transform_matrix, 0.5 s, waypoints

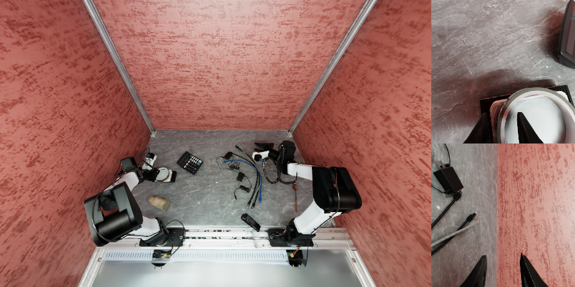R 452 -201 157, 71 65 -27, 37 -1 93, 35. L 325 417 71, 61 -12 -79, -17 -98 2, 31. Camera -54 59 800, 64 -1 -77, 0 -100 1
right matrix: -0.604 0.366 0.708 0.452 0.758 -0.011 0.653 -0.201 0.247 0.931 -0.270 0.157; gripper: 0.035
left matrix: 0.776 -0.175 0.606 0.325 -0.125 -0.984 -0.124 0.417 0.618 0.021 -0.786 0.071; gripper: 0.031

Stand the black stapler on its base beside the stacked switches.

right matrix: -0.604 0.365 0.708 0.452 0.758 -0.012 0.652 -0.201 0.247 0.931 -0.269 0.157; gripper: 0.036
left matrix: 0.769 -0.192 0.610 0.304 -0.143 -0.981 -0.129 0.420 0.623 0.012 -0.782 0.117; gripper: 0.042
